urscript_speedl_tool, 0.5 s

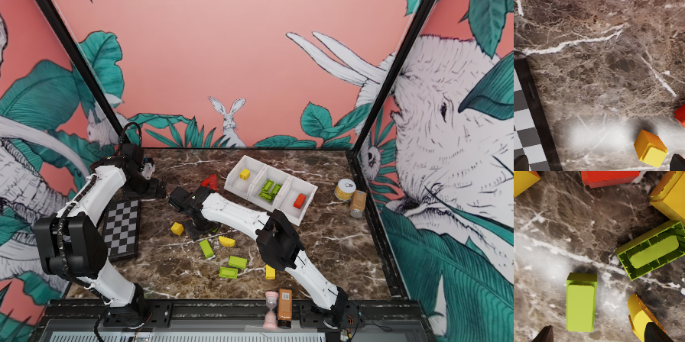R -182 796 366, -11 99 10, 82 3 58, 58. L -384 734 478, -1 97 23, 100 1 2, 91. Camera 887, 1 77 63, 100 -1 0

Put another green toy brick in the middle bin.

speedl(in_tool([-0.020, -0.026, 0.015, 0.00, -0.04, 0.05]), a=5) # right
rq_move(92) # right
speedl(in_tool([0.000, 0.000, -0.001, 0.00, 0.01, 0.00]), a=5) # left
rq_move(0) # left
